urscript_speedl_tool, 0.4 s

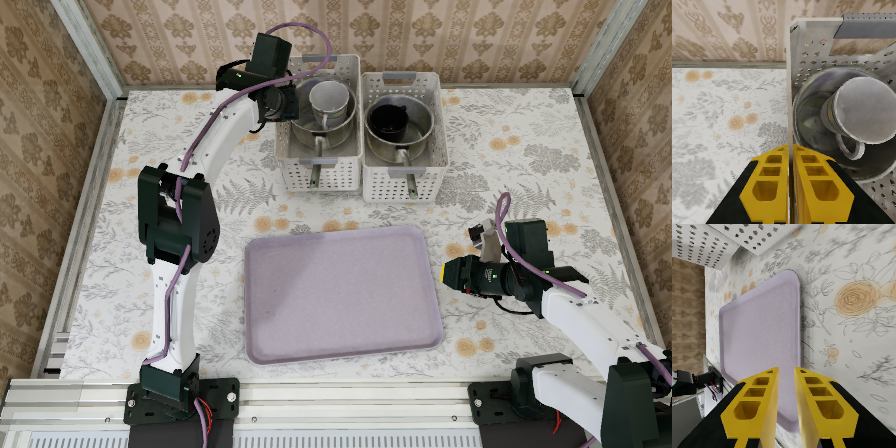R 208 890 376, -63 70 34, 76 64 8, 15. L -119 795 709, 6 80 59, 100 -7 0, 3. Camera 956, 0 88 48, 100 0 0

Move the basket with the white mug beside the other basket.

speedl(in_tool([0.000, 0.000, 0.000, 0.00, 0.00, 0.00]), a=5) # right
rq_move(215) # right
speedl(in_tool([-0.011, -0.001, 0.014, 0.02, -0.02, 0.00]), a=5) # left
rq_move(255) # left
